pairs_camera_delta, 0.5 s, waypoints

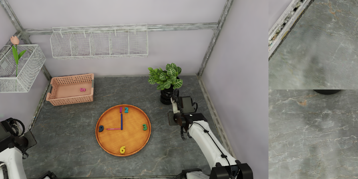R 211 147 846, -5 11 99, 99 -11 7, 30. L -508 247 752, -30 20 93, 82 -45 36, 44. Camera 876, -2 -64 -76

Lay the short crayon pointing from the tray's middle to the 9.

done
